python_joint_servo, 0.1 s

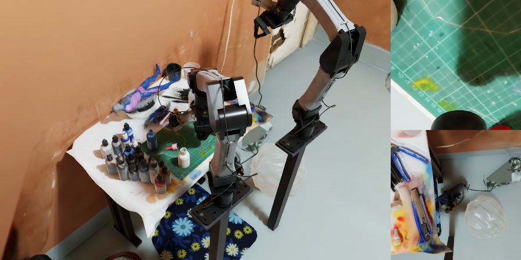R joints -13 77 97 -85 -6 -11, 269 -255 302, 44 0 -90, 0 -100 0, 92. L joints -28 86 56 -62 0 -85, 209 100 71, -2 2 -100, 84 -55 -3, 39. Camera -404 688 1018, 50 -45 -74, -67 -74 0
right.servo_j([-0.223, 1.340, 1.700, -1.483, -0.098, -0.200])
right.gripper.move(0.092)
left.servo_j([-0.485, 1.499, 0.977, -1.075, -0.004, -1.478])
left.gripper.move(0.039)

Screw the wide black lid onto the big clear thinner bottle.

left.servo_j([-0.492, 1.468, 1.217, -1.278, -0.004, -1.502])
left.gripper.move(0.027)
